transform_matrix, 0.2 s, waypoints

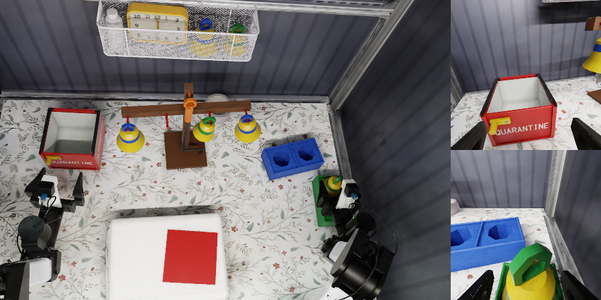R 404 -493 88, 98 1 -17, 1 -100 0, 73. L 415 289 159, 99 -13 0, -13 -99 -7, 92. Camera 2 -2 1205, 42 -13 -90, -6 -99 12
right matrix: 0.174 0.008 0.985 0.404 0.001 -1.000 0.008 -0.493 0.985 0.000 -0.174 0.088; gripper: 0.073
left matrix: -0.006 -0.135 0.991 0.415 -0.072 -0.988 -0.135 0.289 0.997 -0.072 -0.004 0.159; gripper: 0.092

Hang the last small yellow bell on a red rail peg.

right matrix: 0.163 0.006 0.987 0.406 0.009 -1.000 0.005 -0.495 0.987 0.008 -0.163 0.090; gripper: 0.033
left matrix: -0.007 -0.135 0.991 0.415 -0.072 -0.988 -0.135 0.289 0.997 -0.073 -0.003 0.159
